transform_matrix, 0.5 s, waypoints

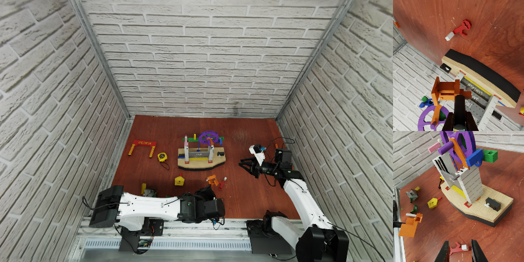R 258 -182 200, 41 83 -38, 79 -53 -31, 24. L 140 -8 163, 72 -31 -62, -14 81 -57, 12. Camera -107 56 915, 62 -1 -79, 1 -100 2
right matrix: 0.460 0.786 0.412 0.258 0.166 -0.532 0.830 -0.182 0.872 -0.313 -0.375 0.200; gripper: 0.024
left matrix: -0.681 -0.138 0.719 0.140 -0.493 0.812 -0.312 -0.008 -0.541 -0.567 -0.621 0.163; gripper: 0.012

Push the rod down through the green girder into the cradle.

right matrix: 0.169 0.657 0.735 0.266 0.143 -0.754 0.641 -0.252 0.975 -0.003 -0.222 0.211; gripper: 0.023
left matrix: -0.444 -0.426 0.788 0.167 -0.892 0.289 -0.346 -0.036 -0.080 -0.857 -0.509 0.171; gripper: 0.000
